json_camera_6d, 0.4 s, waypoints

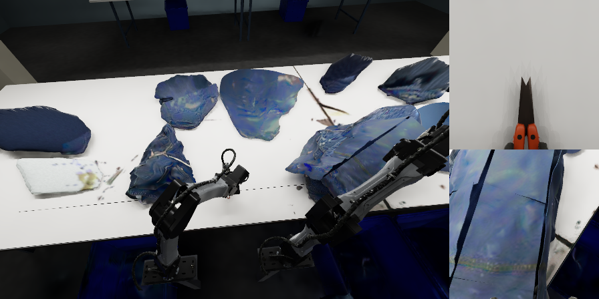R 581 37 633, 55 4 83, 67 57 -47, 46. L 13 187 947, -3 18 98, 99 -11 5, 17. Camera 882, -2 -62 -78
{"right": {"position": [0.581, 0.037, 0.633], "rotation": [0.493, -0.820, -0.292, 0.672, 0.572, -0.471], "gripper": 0.046}, "left": {"position": [0.013, 0.187, 0.947], "rotation": [-0.114, -0.978, 0.174, 0.993, -0.107, 0.052], "gripper": 0.017}}

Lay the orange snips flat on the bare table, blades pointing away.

{"right": {"position": [0.581, 0.037, 0.633], "rotation": [0.494, -0.819, -0.292, 0.671, 0.572, -0.472], "gripper": 0.047}, "left": {"position": [0.010, 0.189, 0.952], "rotation": [-0.112, -0.981, 0.159, 0.992, -0.102, 0.071], "gripper": 0.014}}
